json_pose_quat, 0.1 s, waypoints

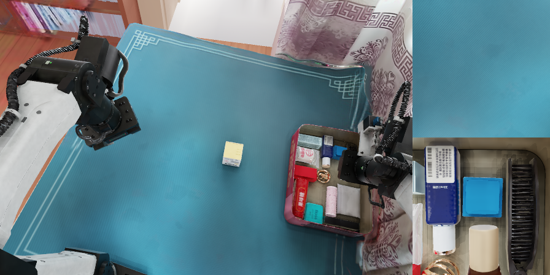R 404 -245 68, 40 3 -92, 10 -100 0, 19. L 285 273 154, 14 2 -99, 68 -73 8, 50. Camera 94 18 699, 40 13 -91, 30 -95 0
{"right": {"position": [0.404, -0.245, 0.068], "rotation": [0.008, -0.978, -0.047, -0.202], "gripper": 0.019}, "left": {"position": [0.285, 0.273, 0.154], "rotation": [0.016, 0.927, 0.368, 0.069], "gripper": 0.050}}

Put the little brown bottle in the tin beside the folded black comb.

{"right": {"position": [0.400, -0.246, 0.054], "rotation": [0.007, -0.982, -0.045, -0.184], "gripper": 0.013}, "left": {"position": [0.284, 0.273, 0.154], "rotation": [0.014, 0.928, 0.367, 0.069]}}
